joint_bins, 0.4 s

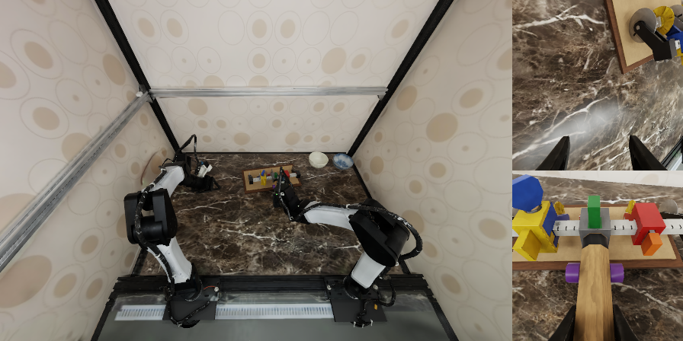R joints 42 104 54 7 26 22, 385 -57 82, 78 12 -62, 14 -99 -2, 28. L joints 9 108 81 -53 35 12, 395 267 114, 22 -55 -80, -17 -83 53, 56. Camera -55 64 799, 63 -1 -77, -1 -100 0

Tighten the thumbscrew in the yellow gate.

124 136 138 129 124 124 0 128 128 128 128 128 128 151
